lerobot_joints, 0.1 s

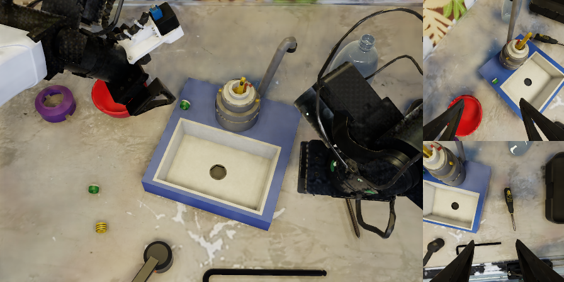R joints 37 75 69 -68 13 41, 236 -168 173, 34 -3 -94, -9 -100 0, 65. L joints -19 106 88 -40 26 36, 416 89 153, 30 -56 -77, -89 -46 -1, 89. Camera 4 0 696, 48 0 -88, 0 -100 0
{"right_j1.pos": 37.1, "right_j2.pos": 75.0, "right_j3.pos": 68.6, "right_j4.pos": -67.6, "right_j5.pos": 13.4, "right_j6.pos": 40.8, "right_grip.pos": 69, "left_j1.pos": -18.8, "left_j2.pos": 106.3, "left_j3.pos": 87.6, "left_j4.pos": -39.5, "left_j5.pos": 25.6, "left_j6.pos": 36.2, "left_grip.pos": 95}

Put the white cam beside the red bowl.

{"right_j1.pos": 37.1, "right_j2.pos": 75.0, "right_j3.pos": 68.6, "right_j4.pos": -67.6, "right_j5.pos": 13.4, "right_j6.pos": 40.8, "right_grip.pos": 70, "left_j1.pos": -24.5, "left_j2.pos": 110.7, "left_j3.pos": 97.6, "left_j4.pos": -47.8, "left_j5.pos": 23.5, "left_j6.pos": 36.1, "left_grip.pos": 95}
